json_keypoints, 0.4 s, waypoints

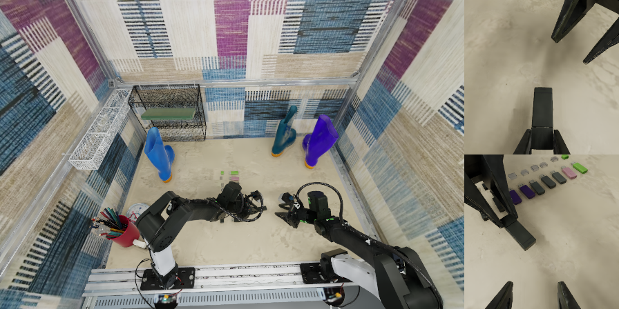R 233 -155 74, 46 69 -56, 83 -56 -1, 40. L 248 -50 59, 13 -79 -59, -98 -20 5, 18. Camera -120 53 896, 64 -1 -77, -3 -100 -1
{"right": {"points": [178.1, -238.4, 141.0, 208.1, -138.6, 74.3, 258.0, -172.0, 73.9]}, "left": {"points": [231.9, 45.1, 130.2, 229.5, -54.0, 60.0, 266.6, -46.2, 58.0]}}

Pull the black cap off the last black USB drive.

{"right": {"points": [188.7, -106.7, 116.8, 166.1, -5.0, 50.1, 225.9, -10.0, 49.2]}, "left": {"points": [197.4, 164.1, 118.8, 186.3, 63.7, 52.9, 210.1, 64.2, 52.5]}}
